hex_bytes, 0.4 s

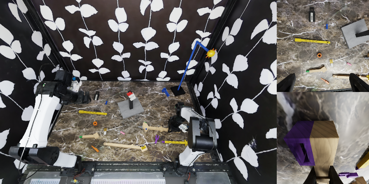R 234 873 365, -27 96 -8, -12 -11 -99, 20. L -324 600 426, 10 91 40, 99 -11 -1, 93. Camera 892, 1 77 64, 100 -1 0

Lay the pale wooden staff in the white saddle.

7BB87272879D802809FFF76D95474A77F8219FD000
